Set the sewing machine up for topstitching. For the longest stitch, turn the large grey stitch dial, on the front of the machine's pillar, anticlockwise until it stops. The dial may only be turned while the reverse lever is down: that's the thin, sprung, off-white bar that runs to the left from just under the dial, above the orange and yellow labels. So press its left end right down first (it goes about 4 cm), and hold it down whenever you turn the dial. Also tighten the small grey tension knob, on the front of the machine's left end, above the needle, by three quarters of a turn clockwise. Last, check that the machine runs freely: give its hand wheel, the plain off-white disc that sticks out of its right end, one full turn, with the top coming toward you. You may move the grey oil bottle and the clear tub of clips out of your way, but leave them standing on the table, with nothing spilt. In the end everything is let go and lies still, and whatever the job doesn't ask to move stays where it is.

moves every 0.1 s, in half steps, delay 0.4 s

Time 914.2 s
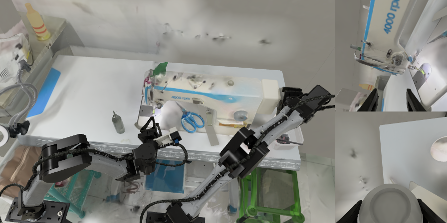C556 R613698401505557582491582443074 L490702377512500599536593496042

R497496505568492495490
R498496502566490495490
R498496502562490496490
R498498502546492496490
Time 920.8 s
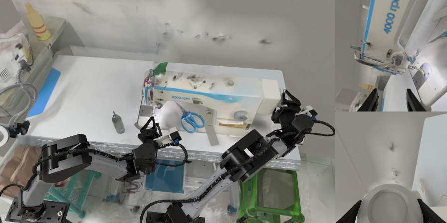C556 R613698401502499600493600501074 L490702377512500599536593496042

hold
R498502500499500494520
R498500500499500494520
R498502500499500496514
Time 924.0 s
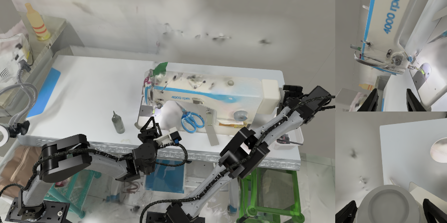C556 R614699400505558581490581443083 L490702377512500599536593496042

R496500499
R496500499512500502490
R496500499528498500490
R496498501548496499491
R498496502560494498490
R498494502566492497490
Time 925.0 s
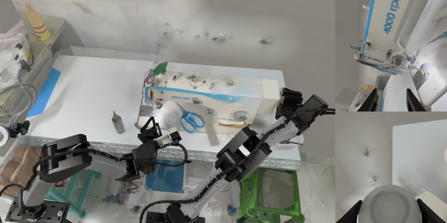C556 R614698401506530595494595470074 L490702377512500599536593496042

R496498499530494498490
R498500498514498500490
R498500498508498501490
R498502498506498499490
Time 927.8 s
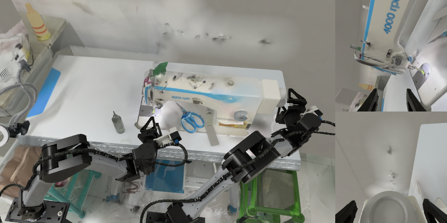C556 R619700400503508600493599492093 L490702377512500599536593496042

R490454483451504495500
R480466489451504495500
R465486497449502499500
R449518509454502504500
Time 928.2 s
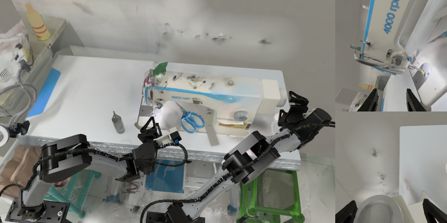C556 R620702399502529596489595471093 L490702377512500599536593496042

R443538514458502506500
R458550506469502506500
R466536505479500507500
R484518500488500502500
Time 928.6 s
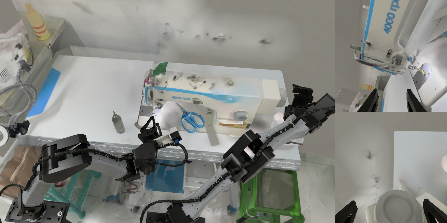C556 R618692400506546589493589454093 L490702377512500599536593496042

R499510494492502499500
R503506494
R503504494
R503502495497500496478
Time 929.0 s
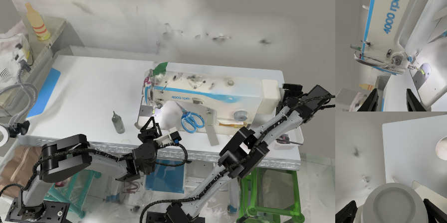C556 R612698402504556583490582444093 L490702377512500599536593496042

R504498499500500498478
R502496500500500498489
hold
hold
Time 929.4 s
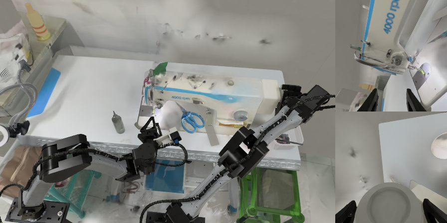C556 R612699401504558581490581443079 L490702377512500599536593496042

hold
R502498500516498498489
R500498500530498498490
R500498502550496495490
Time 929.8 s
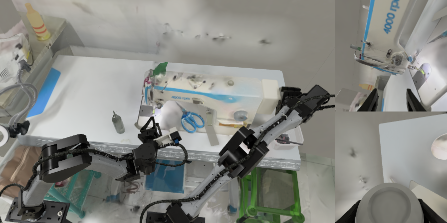C556 R613699401504558581490581442076 L490702377512500599536593496042

R502496502562494494490
R502496502568494495490
R502496502572492494490
R500496502568492493490
R502496500564494493490
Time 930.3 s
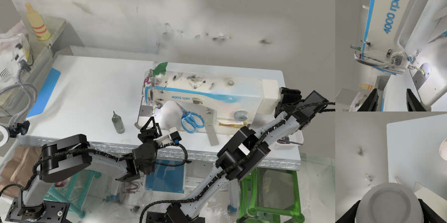C556 R613698401505542591492591459076 L490702377512500599536593496042

R500496500547494490490
R500496498531498490490
R502500498515502492490
R502500498509504493490
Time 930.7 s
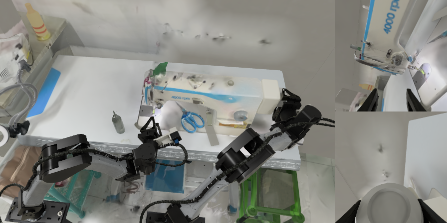C556 R613698401502511599492599489075 L490702377512500599536593496042

R502500498507504493490
R502502498505506493490
R501500496505506493490
R501502496503506494490
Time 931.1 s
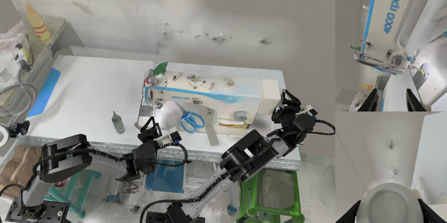C556 R613698401499501600493600499075 L490702377512500599536593496042

R501502496503504495490
R500502498
hold
R498502500500500498519
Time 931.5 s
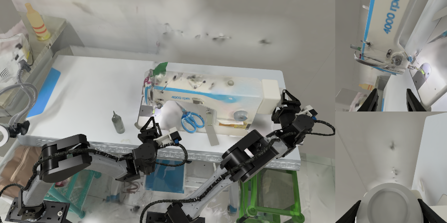C556 R613698401501499600494600501075 L490702377512500599536593496042

R498502500500500498519
R498502500498498500513
R496498501
R494498501499496504500
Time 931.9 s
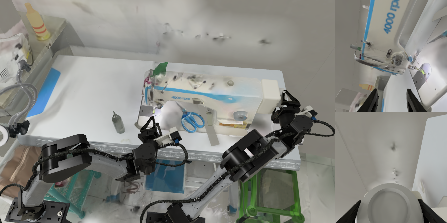C556 R613698401503498600496600502080 L490702377512500599536593496042

R494498503499496504500
R514498500497496505500
R532498498493496505500
R539496493484498504500
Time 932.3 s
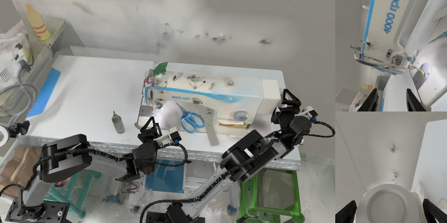C556 R613698401504497600498600503093 L490702377512500599536593496042

R536496485474500503500
R520500483464500505500
R504496485458500506500
R492480485456500504500
R490462483456500502500
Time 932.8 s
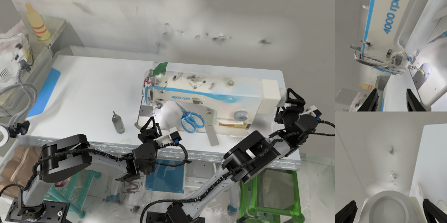C556 R619699400504503600496600497093 L490702377512500599536593496042

R488448484455502498500
R484448484453502498500
R470462490452502501500
R460476499452500502500
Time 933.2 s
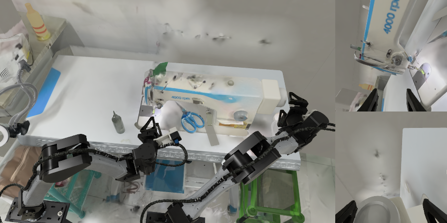C556 R621704399503525597491596475093 L490702377512500599536593496042

R443502512456500506500
R438530517461500509500
R450548507469502512500
R464536501480500513500
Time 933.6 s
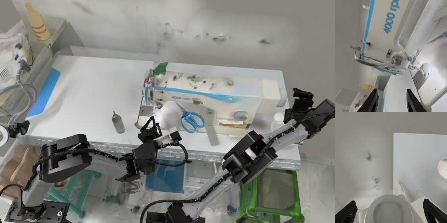C556 R620694399507545589494589456093 L490702377512500599536593496042

R482518500489500508500
R493508495494500503500
R498502498
hold
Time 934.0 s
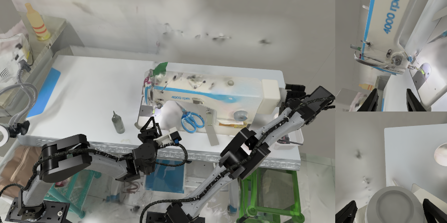C556 R614697401505556583492583445093 L490702377512500599536593496042

R498496500498500500478
R498496500500500500478
R498496502500500500489
hold
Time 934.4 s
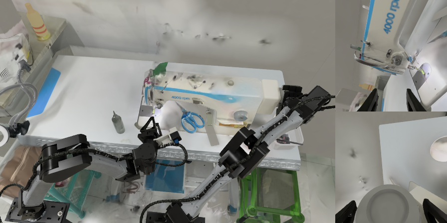C556 R613699400504558581490581443093 L490702377512500599536593496042

hold
hold
R498500500516500500490
R498500500530498500490
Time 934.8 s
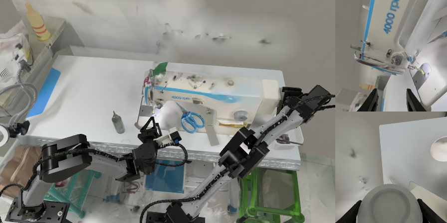C556 R613698401505558581491581442075 L490702377512500599536593496042

R498500500550496497490
R498498502560496498490
R497496505566494497490
R497496505570492495490
R497496505566490495490
R498496502564492495490
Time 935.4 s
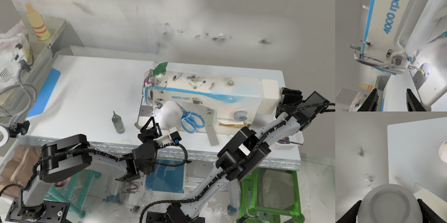C556 R613698401506541591492591460075 L490702377512500599536593496042

R498498502546494496490
R500498498528498496490
R500500498514502498490
R500500498508504499490
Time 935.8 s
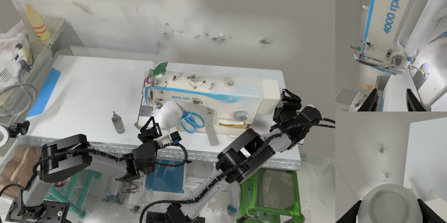C556 R613698401502510599495599490075 L490702377512500599536593496042

R500502498506504499490
hold
hold
hold
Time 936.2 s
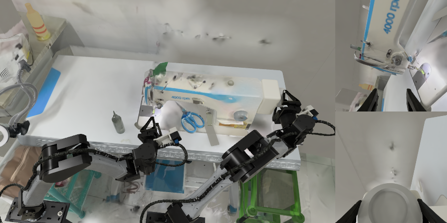C556 R613698401501500600496600500075 L490702377512500599536593496042

hold
hold
hold
hold
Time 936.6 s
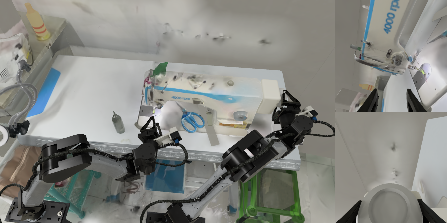C556 R613698401502497600496600503075 L490702377512500599536593496042

R500502500498498500520
R500502500498498500520
R500502500498498500514
hold
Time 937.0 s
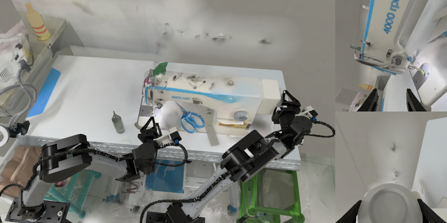C556 R613698401503497600497600503075 L490702377512500599536593496042

hold
hold
R518498500498498500500
R536496497496500499500
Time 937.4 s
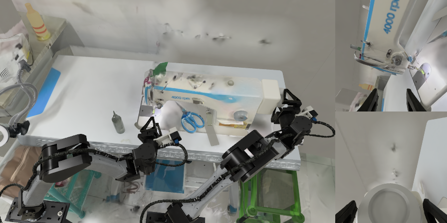C556 R613698401503497600496600503093 L490702377512500599536593496042

R540492495486500500500
R536490485476502501500
R522488483466502503500
R508484483460500501500
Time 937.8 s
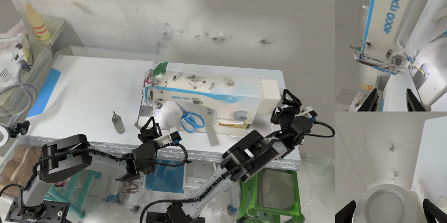C556 R616699401502500600495600500093 L490702377512500599536593496042

R498468484458500500500
R493448481457502496500
R490444483455504496500
R486450484453504496500
